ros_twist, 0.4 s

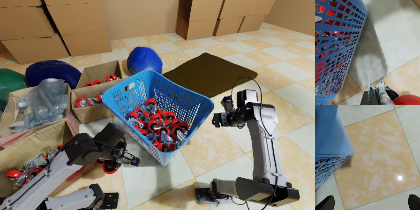R 279 -350 297, 46 2 -89, 1 -100 -2, 92. L 140 143 249, 23 -34 -91, -87 35 -35, 3. Camera -90 13 833, 68 -4 -73, -4 -100 1

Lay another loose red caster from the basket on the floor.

right_twist: {linear: {x: 0.000, y: 0.000, z: 0.000}, angular: {x: 0.00, y: 0.00, z: 0.00}}
right_gripper: {position: 0.092}
left_twist: {linear: {x: 0.020, y: 0.004, z: -0.114}, angular: {x: 0.24, y: -0.02, z: -0.04}}
left_gripper: {position: 0.000}
